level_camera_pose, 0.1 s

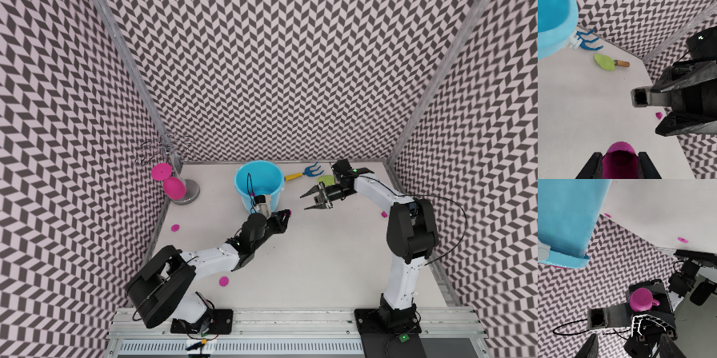R 121 693 458, -93 33 -16, 30 43 -85, 44. L 45 706 421, 63 25 73, 64 -71 -31, 26. Camera 887, -2 77 64, 100 2 0
R530673365407533484530543415044 L511677355563525573564429469026

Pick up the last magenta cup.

R539677364413547486536542417045 L503680348554538575573434482019
